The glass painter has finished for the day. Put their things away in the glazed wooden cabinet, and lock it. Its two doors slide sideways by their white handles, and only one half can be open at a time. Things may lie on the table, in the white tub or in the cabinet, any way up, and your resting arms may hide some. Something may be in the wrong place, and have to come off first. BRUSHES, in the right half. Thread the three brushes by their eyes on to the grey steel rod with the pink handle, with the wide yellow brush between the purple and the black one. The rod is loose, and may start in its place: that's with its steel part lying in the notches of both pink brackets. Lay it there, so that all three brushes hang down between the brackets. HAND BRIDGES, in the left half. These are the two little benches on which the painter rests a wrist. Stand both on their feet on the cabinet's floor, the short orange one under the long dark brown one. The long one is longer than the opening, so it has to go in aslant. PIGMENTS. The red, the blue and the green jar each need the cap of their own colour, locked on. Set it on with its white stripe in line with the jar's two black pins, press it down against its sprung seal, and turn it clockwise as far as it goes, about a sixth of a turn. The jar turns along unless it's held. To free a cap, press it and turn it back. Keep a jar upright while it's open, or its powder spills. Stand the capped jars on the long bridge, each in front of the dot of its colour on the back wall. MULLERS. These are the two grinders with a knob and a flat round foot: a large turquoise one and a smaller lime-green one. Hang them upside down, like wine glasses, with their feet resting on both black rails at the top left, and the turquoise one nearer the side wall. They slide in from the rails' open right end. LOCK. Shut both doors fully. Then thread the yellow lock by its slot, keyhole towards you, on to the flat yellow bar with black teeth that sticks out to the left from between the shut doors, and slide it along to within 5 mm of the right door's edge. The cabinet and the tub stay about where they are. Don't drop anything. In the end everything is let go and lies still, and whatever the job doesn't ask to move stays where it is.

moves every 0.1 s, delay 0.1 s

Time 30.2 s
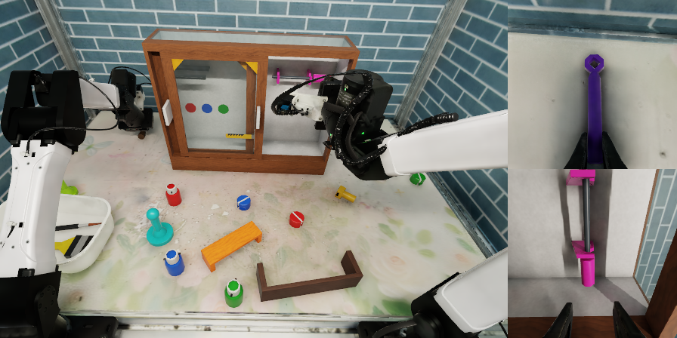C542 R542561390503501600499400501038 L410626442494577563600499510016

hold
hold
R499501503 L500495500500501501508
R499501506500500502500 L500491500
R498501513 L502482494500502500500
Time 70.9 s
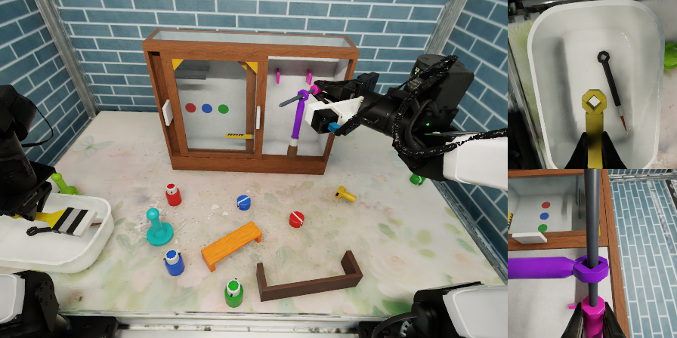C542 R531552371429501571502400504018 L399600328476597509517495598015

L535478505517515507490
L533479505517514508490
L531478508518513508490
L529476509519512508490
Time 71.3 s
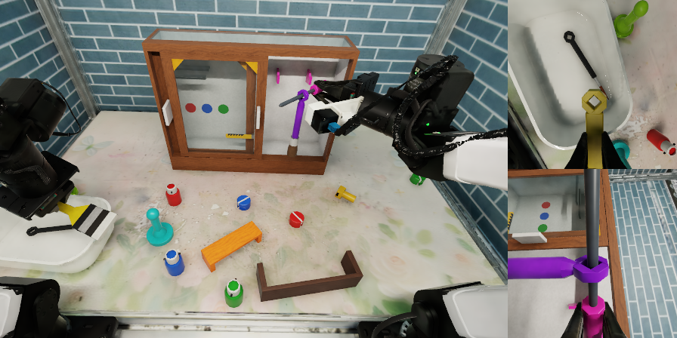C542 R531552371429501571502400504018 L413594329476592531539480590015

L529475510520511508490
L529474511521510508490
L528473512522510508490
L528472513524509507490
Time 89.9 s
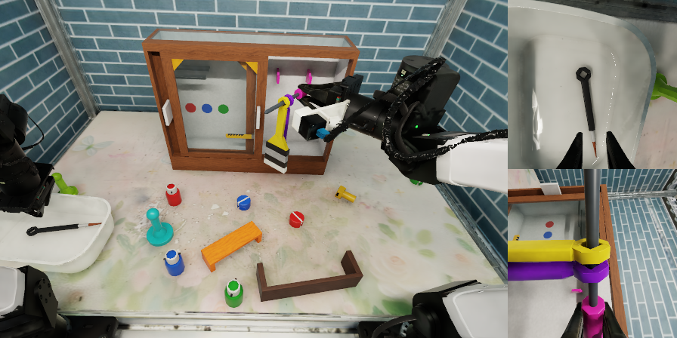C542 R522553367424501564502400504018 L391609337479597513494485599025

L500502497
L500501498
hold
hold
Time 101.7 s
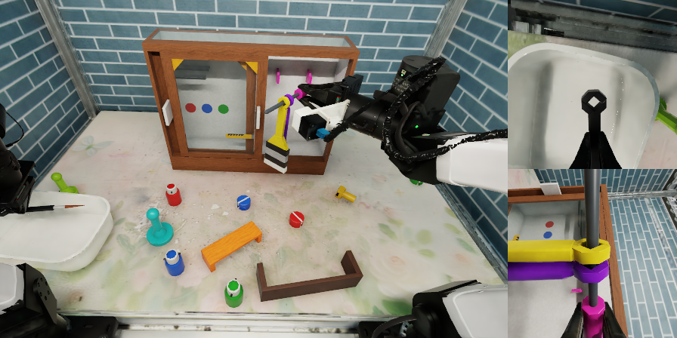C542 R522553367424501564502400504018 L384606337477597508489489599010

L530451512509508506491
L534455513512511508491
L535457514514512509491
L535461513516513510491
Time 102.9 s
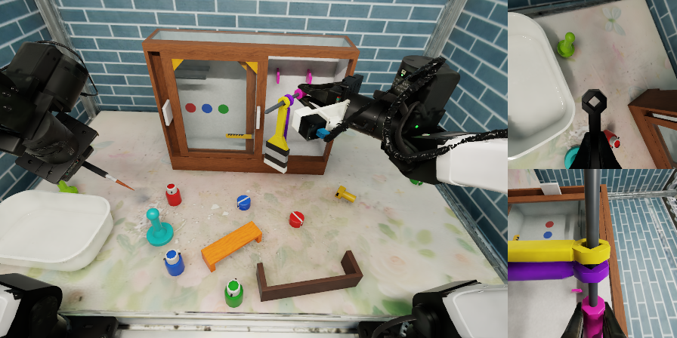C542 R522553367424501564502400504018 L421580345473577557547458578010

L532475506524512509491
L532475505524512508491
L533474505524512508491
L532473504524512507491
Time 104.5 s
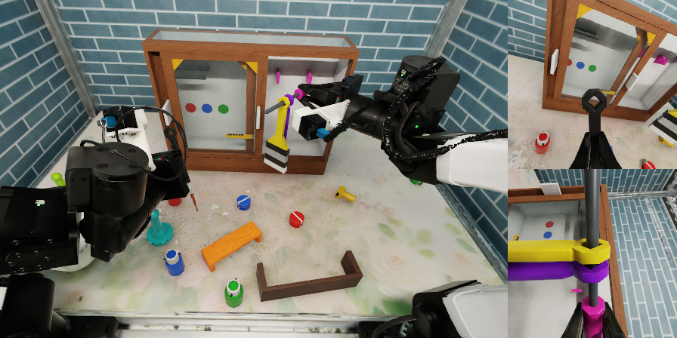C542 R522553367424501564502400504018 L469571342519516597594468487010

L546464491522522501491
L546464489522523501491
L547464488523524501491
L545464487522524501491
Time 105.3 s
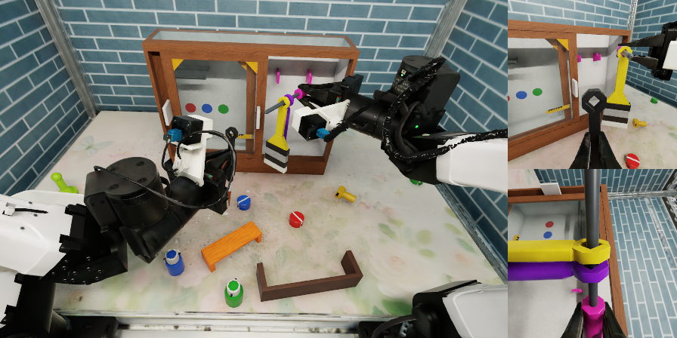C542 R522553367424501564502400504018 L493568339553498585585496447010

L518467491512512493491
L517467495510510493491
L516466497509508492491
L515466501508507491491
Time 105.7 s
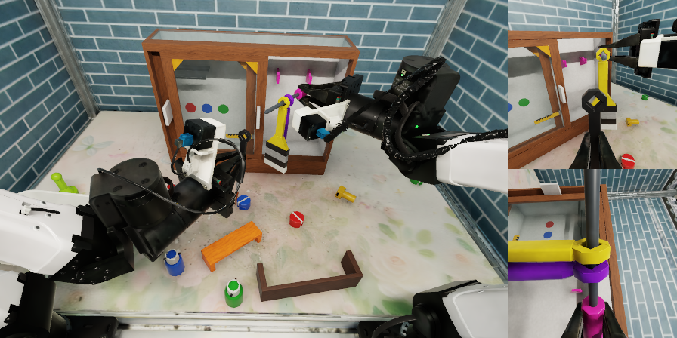C542 R522552367424501564502400504018 L498568337560495580580503440010

L514468502507505490491
L510470502506504490491
L509469501506504489491
L508468502506504489491
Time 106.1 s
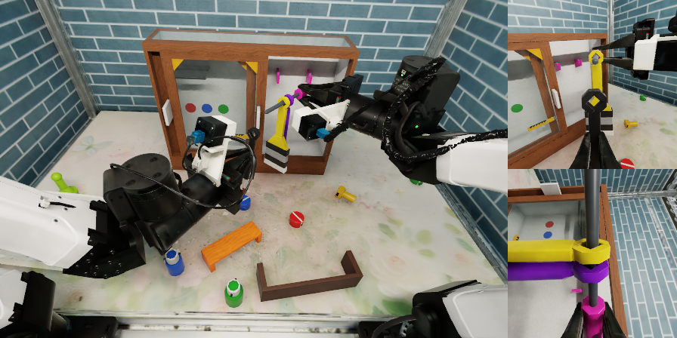C542 R522552367424501564502400504018 L501568339562495578579504438010

L507468502506503489491
L507468502506503490491
L507469501505503490491
L505469500505503490491
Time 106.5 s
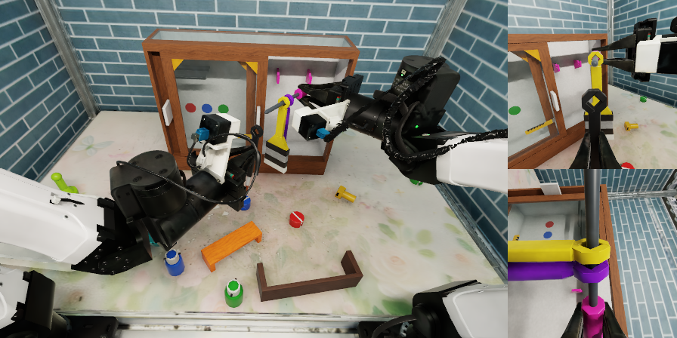C542 R522552367424501564502400504018 L502567340562494578578504438010

L505470498505504490491
L504472498505504490491
L504472498505503490491
L503472497505503490491
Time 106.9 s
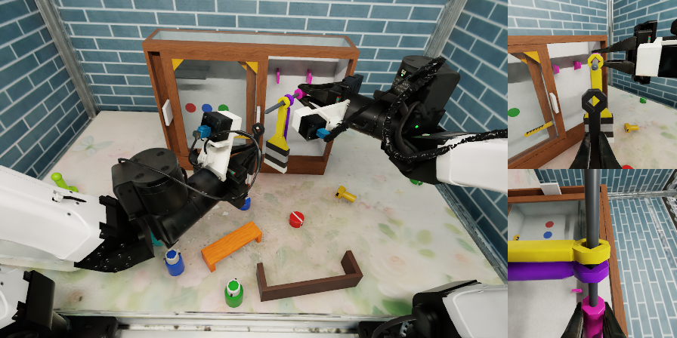C542 R522552367424501564502400504018 L503567341562494578578504438010

L503470497505503490491
L502473497504503491491
L501479498503502493491
L499486498502501495492
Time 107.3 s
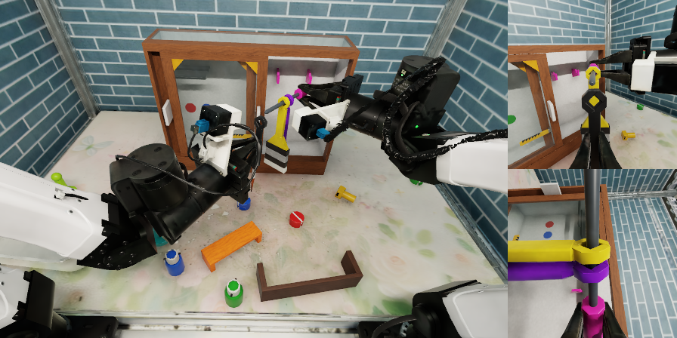C542 R522552367424501564502400504018 L504563341563489576577502436010

L498491499501500497492
L498495499
L499498500
hold
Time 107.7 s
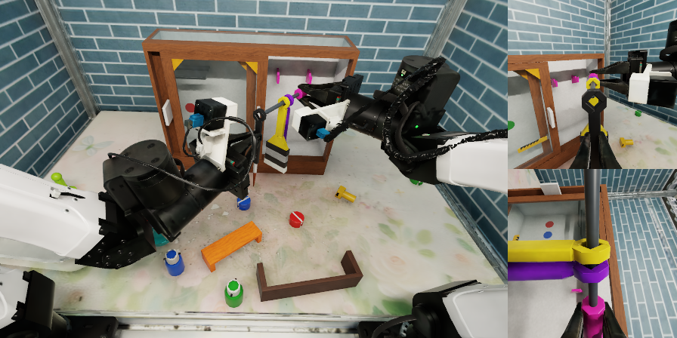C542 R522552367424501564502400504018 L503560340563485576577500436010

L500502500
L500503500
L500503500
L500503500
L500503500
L500503500
L500503501
L500503501
L499504501
L499505501
L499505501
L499505501
L499505501
L499505501
L499505501
L499505500
L499505500
L499505500
R499500499500499500490 L499504500
R498500499 L500503500
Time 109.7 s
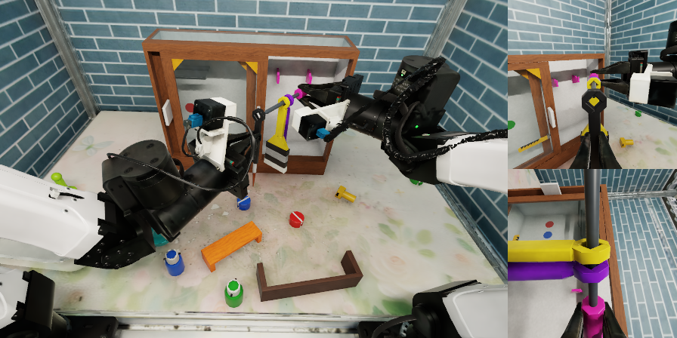C542 R522552367424501564502400504018 L503560340563485576577500436010

R496500498
R495500497500498500490
R493500495500497500490
R492500495500497500490
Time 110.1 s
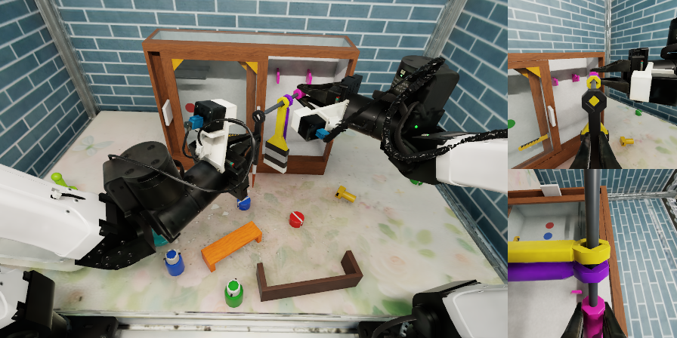C542 R522552367423501564502400504018 L503561340563486576577500436010

R490500494500496500490
R490500493500496500490
R492500495500497500490
R493500495
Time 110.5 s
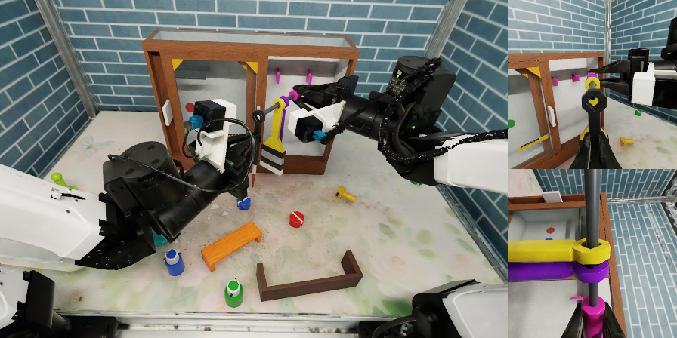C542 R519552365421501562502400504018 L503561340563485576577500436010

R493500495500497500490
R493500495
R494500496
R495500497500498500490
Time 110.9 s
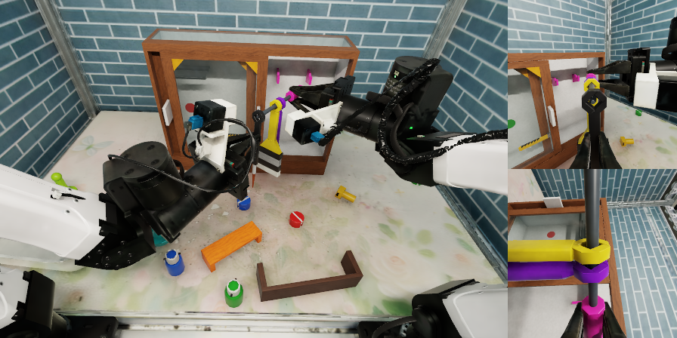C542 R518552364420501560502400504018 L503561340563486576577500436010

R496500497
R497500498
R497500498
R498500499
R498500499
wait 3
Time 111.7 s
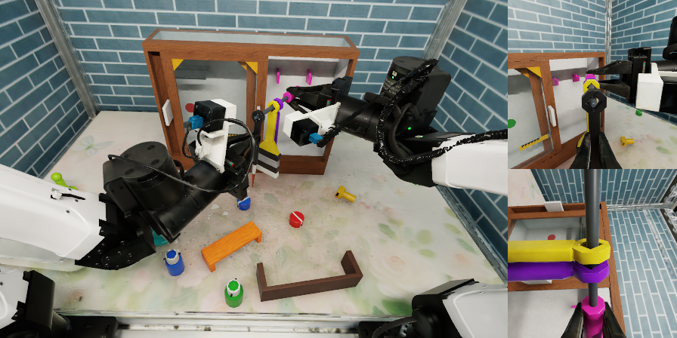C542 R517552363419501559502400504018 L503561340563486576577500436010

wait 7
L501498501
L502496503
L505496506
L507496509
L509496512
L510495512
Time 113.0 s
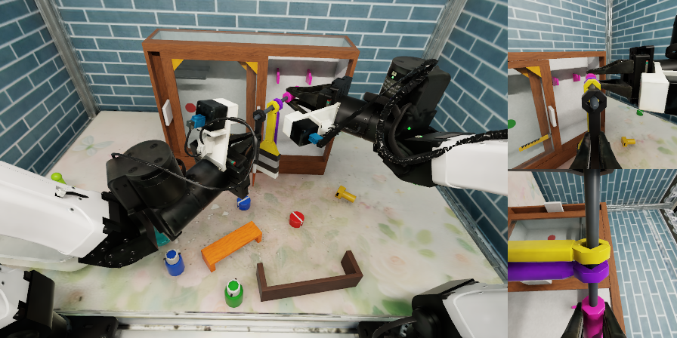C542 R516552363419501559502400504018 L504561342563486577577500437010

L508495510
L507495508
L504497504501501499506
L503499503
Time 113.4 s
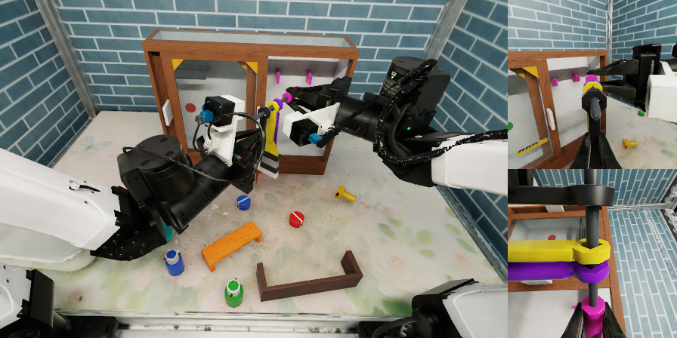C542 R516553363419501559501400504018 L505561344563486576577501437010

L502499502500501499514
L502499501
L501498501
L501499501500500500492
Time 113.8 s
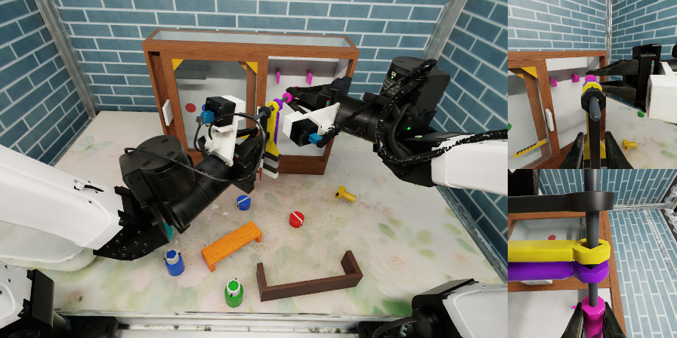C542 R516553363419501559501400504018 L506561345563486576577500436023

L501499502500500500491
L501499502500500500495
L501498502
L501498501
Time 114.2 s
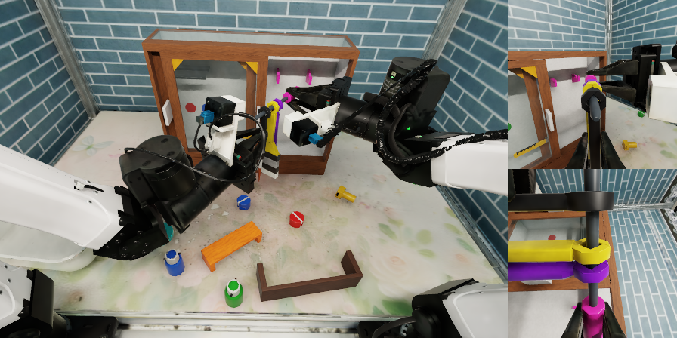C542 R516553363419501559501400504018 L506561345563486576577501436014

L501498501
L501499501500500500508
L501499501500500500508
hold
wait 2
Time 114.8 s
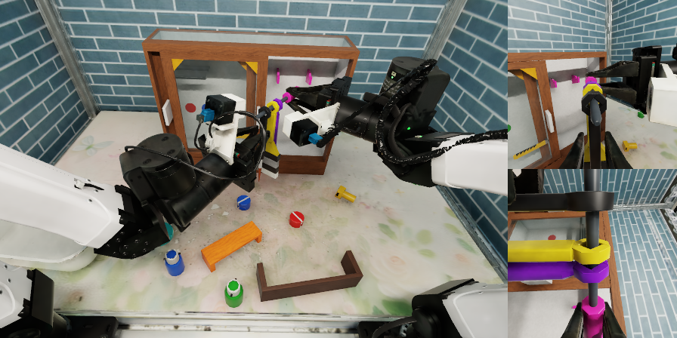C542 R516553363419501559501400504018 L506561345563485576577500436022

hold
L498497498
L496494495500499498500
L492495491
L487494487501499498500
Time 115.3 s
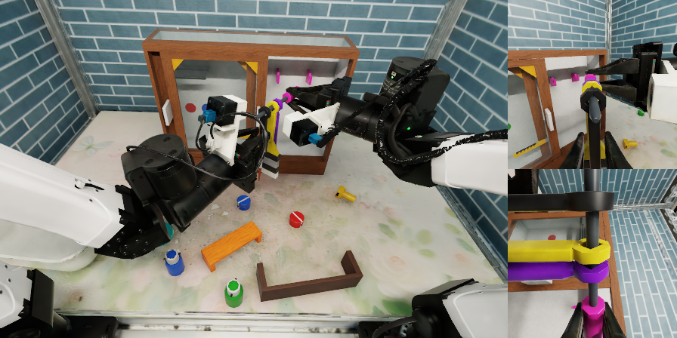C542 R516553363419501559501400504018 L506562345563487576577501436022

L479500482500498499500
R499500499 L474509478499497502500
R498500499500499500490 L465515483497493503505
R497500498 L457518490496488503505
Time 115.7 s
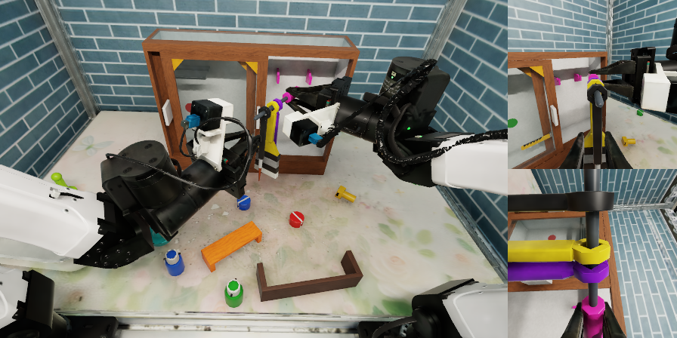C542 R516553363419501559501400504018 L501561341563486577577500437023

R497500498 L453518502495484503509
R497500498500498500490 L452519511495482503507
R498500498 L452520517494481504500
L464518513495486503500
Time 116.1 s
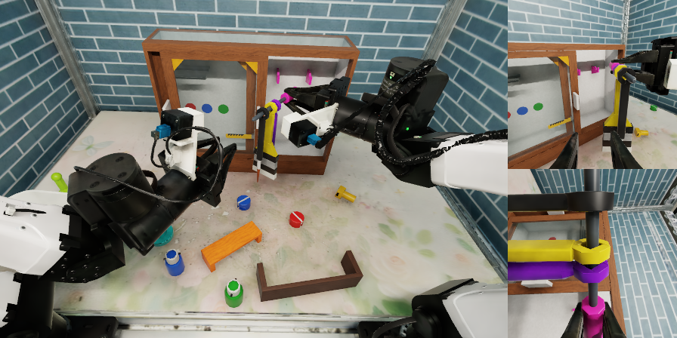C542 R515553363419501558501400504018 L489565341553490584585499447033

R498500499 L465517514495487503507
R498500498 L464519517495486503507
R497500498 L457521522494484504500
R497500498 L467517515495488503500
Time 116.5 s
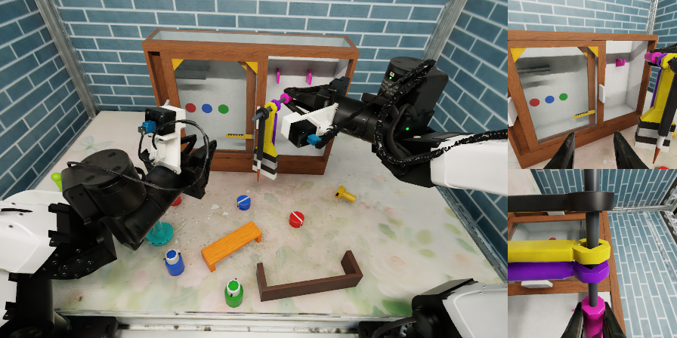C542 R515553362418501558501400504018 L479568347540494591592499460039

R498500499 L470517517495489502508
L471519520494489503508
L466522527493487503500
L478519518494492503500
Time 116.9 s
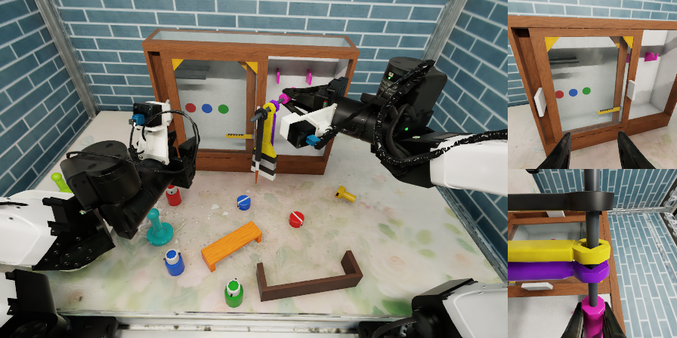C542 R515553362418501557501400504018 L468571355527499596596499473047

L481513519496493501507
L479506522498493499507
L473504530498490499500
L480499521500493498500
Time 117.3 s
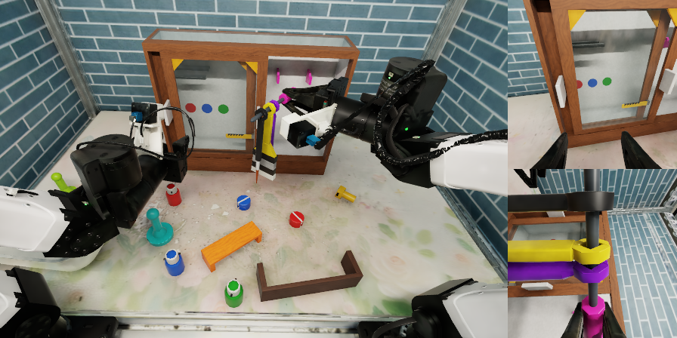C542 R515553362418501557501400504018 L460577363516506599599501484053

L484498521500493498505
L482500524500493498505
L483500522500493498500
L486499517501495498500
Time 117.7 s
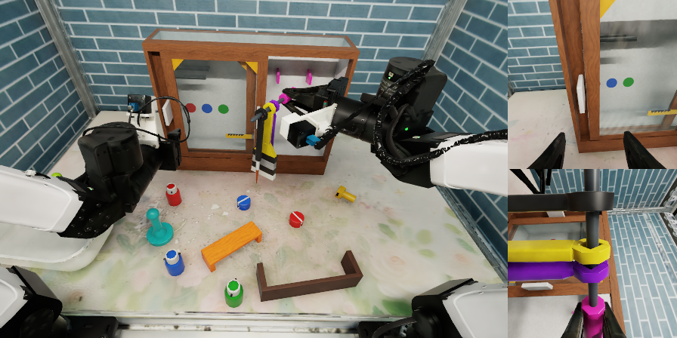C542 R515553362418501557501400504018 L453579371506509599600501494058

L491496512502497498500
L495496508502498499500
L496496503
L500495499
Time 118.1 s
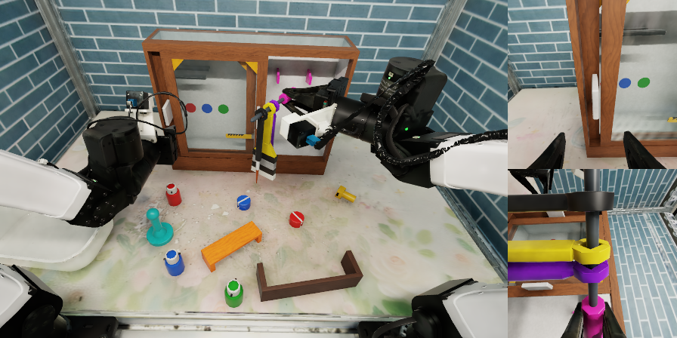C542 R515553362418501557501400504018 L450581375502511599600501498058

L500495499
R501498499501500501490 L500495499
R502495498502501501490 L500495499
R505496499503503501490 L500496499
R507498500502506501490 L500497499
R512500501503511502490 L499498499
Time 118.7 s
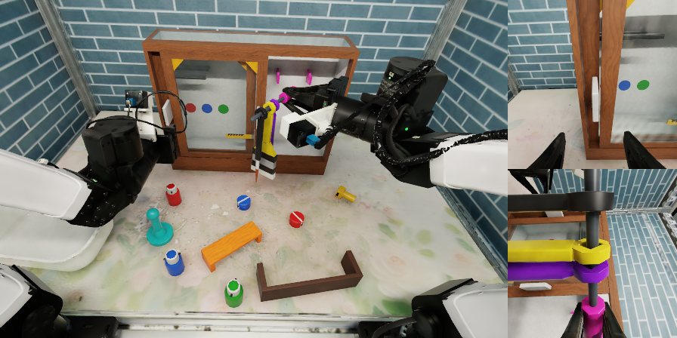C542 R515552362418500558502400503018 L450580376502510600600500498058

R516502502503515502490
R521506505504520503490 L498502499
R525508508503524503490 L499502499
R529509510504528503490 L499503499
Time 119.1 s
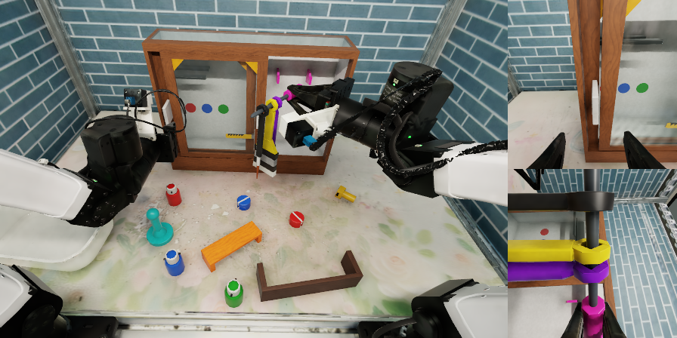C542 R517551363425497566504400499018 L450579376502508600600500498058

R533507511505531504490 L499503499
R535508513505532504490 L499503499
R536510515505533503490 L499503499
R537508514506534503490 L500502499
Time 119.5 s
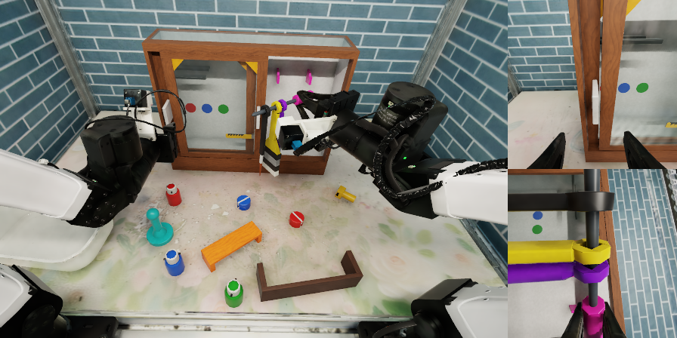C542 R523555365444493583505400496017 L450579376502508600600500498058

R538508513506534503490
R539507511506533503490
R541503510507533503490
R538499511507530504490
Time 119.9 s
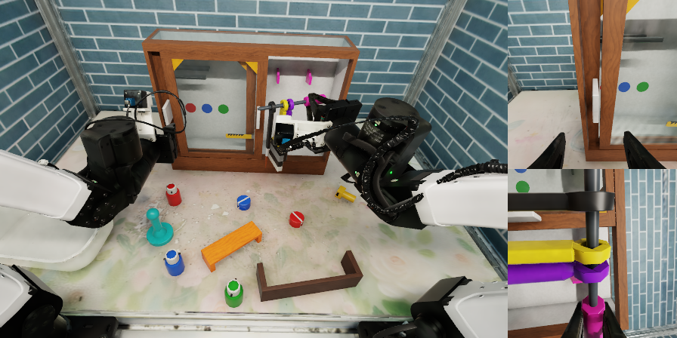C542 R530558370469489595504401490017 L450579376502509600600500498058

R534496512507527504490
R531495512507522504490
R526493511506518503490
R521488509507514504490
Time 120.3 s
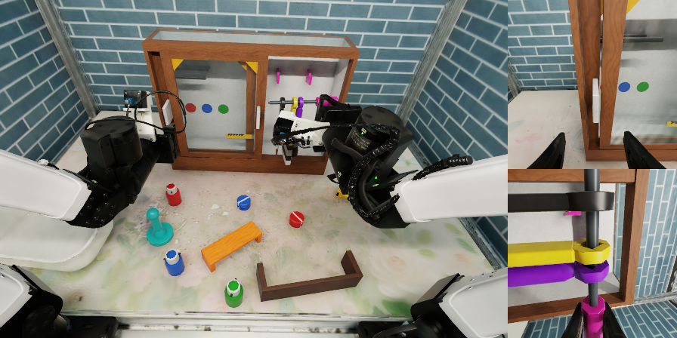C542 R537560374491487599502401487018 L450579376502509600600500498058

R515485508506509504490
R512487508506506503490
R509490508504504502490
R507495507503503501490
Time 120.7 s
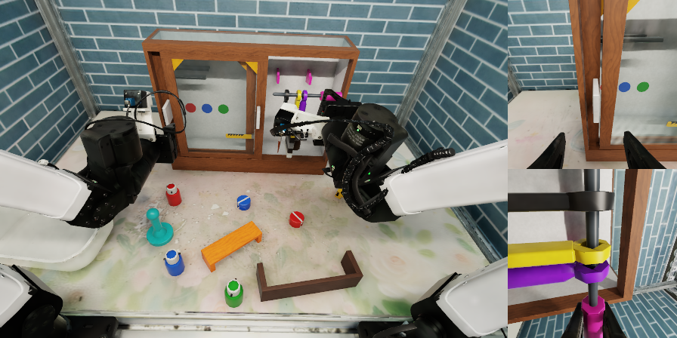C542 R539558377499483599503402483018 L450579375502509600600500498058

R506497507
R506496503
R505495500
R504494498
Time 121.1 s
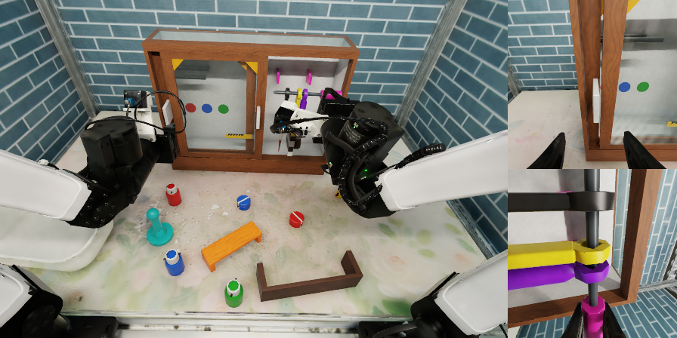C542 R540559379500483599503402483018 L450579375502509600600500498058

R505494498
R505494498
R505494498
R505494498
R504495498
R504496499
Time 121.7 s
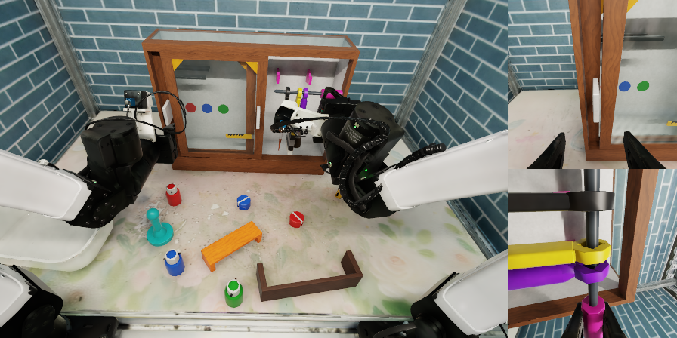C542 R540558379500482598503402482018 L450580375502509600600500498058

R504497499
R503499499
R502499499
hold
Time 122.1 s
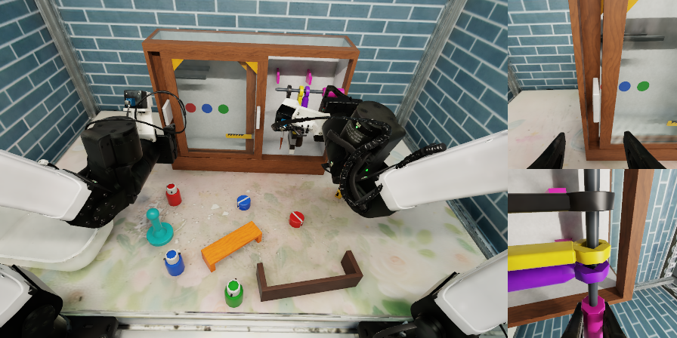C542 R541557379501481598503402481018 L450580375502509600600500498058

hold
hold
R500502500
R500503500
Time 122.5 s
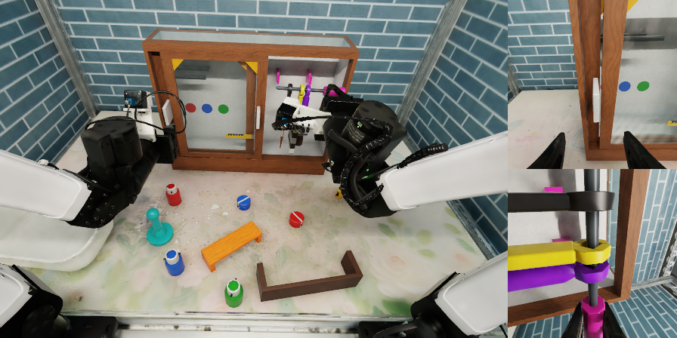C542 R541557379502480598504402480018 L450580375502509600600500498058

R500503500
R500502500
R500503500
R500502500
R500502502
R500502504
R500502509
R498502514
R496503521498499499490
R493501527
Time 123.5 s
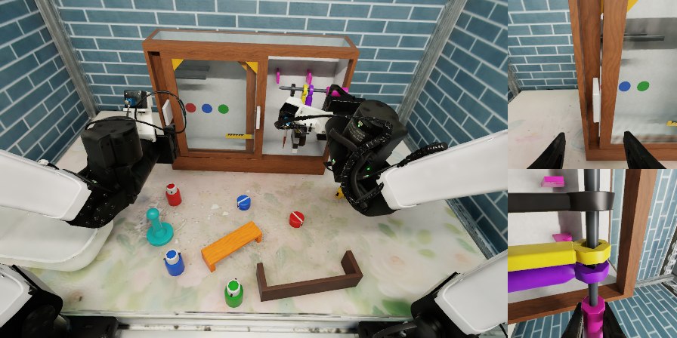C542 R543557380504481598503402481018 L450580375502509600600500498058

R491501530499497499490
R490504532498496499490
R490506532497496499490
R490504532498496499490
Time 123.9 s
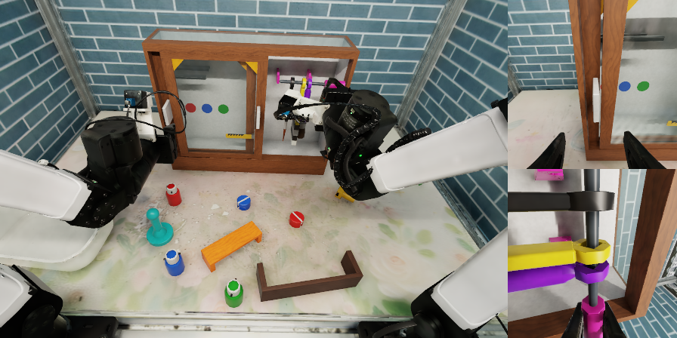C542 R543557388505481598501402481018 L450580375502509600600500498058

R490503530498495500490
R491504529498495500490
R491505527498496500490
R491505526498496499490
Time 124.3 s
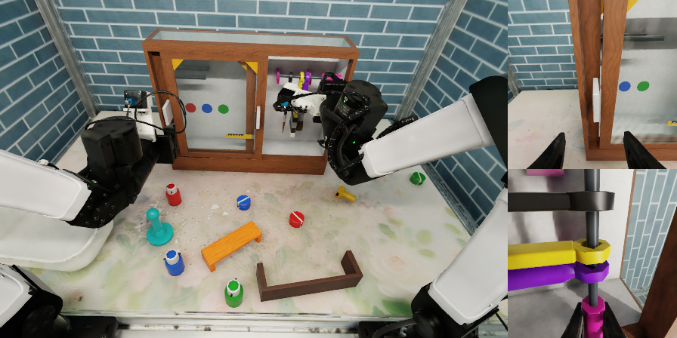C542 R543557396504481598501402481018 L450580375502509600600500498058

R490505524498496499490
R492505522498496499490
R492505518498497499490
R492505516498497500490
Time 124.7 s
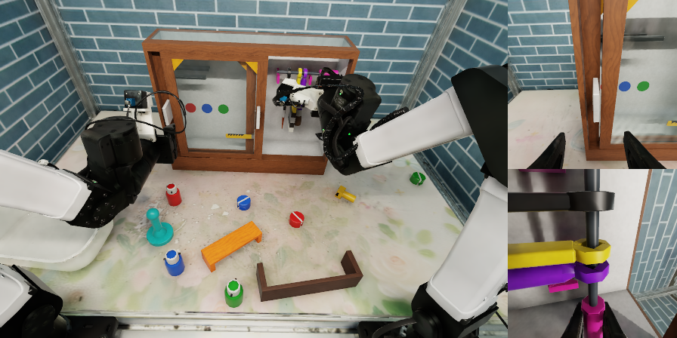C542 R543557402503481598500402481018 L450580375502509600600500498058

R492503512499497500490
R493501509500497501490
R494506507499497501490
R494510506499497500490
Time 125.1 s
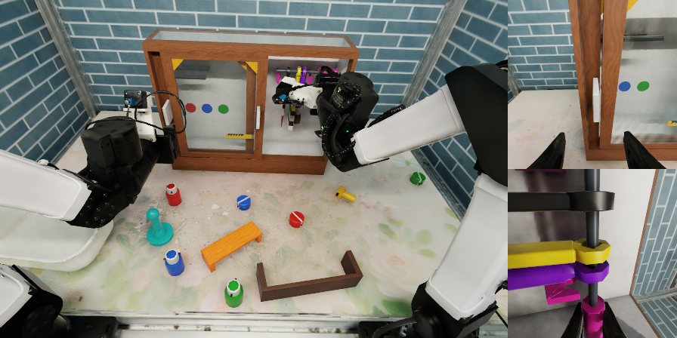C542 R543557404503481598500402481018 L450580375502509600600500498058

R494510506499497500490
R494511505
R494510504
R495509503
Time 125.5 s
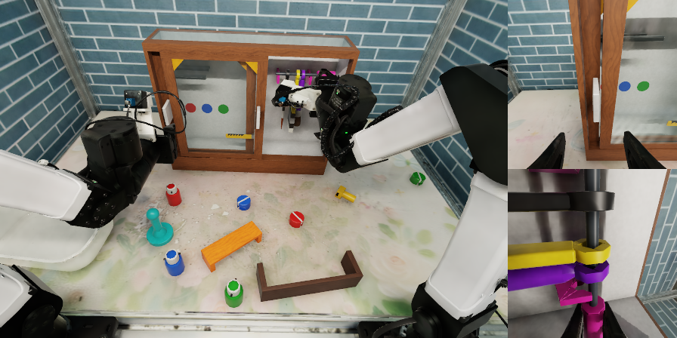C542 R542559405503482598499402482018 L450580375502509600600500498058

R495510503
R495511502
R495512502
R495513502
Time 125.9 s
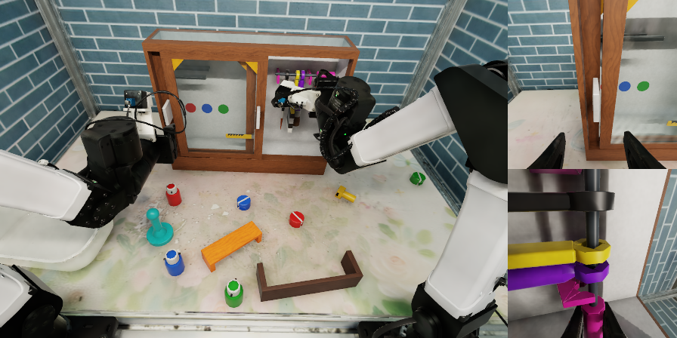C542 R542560405503481598500402481018 L450580375502509600600500498058

R495511503
R495508503
R495508503
R495508503
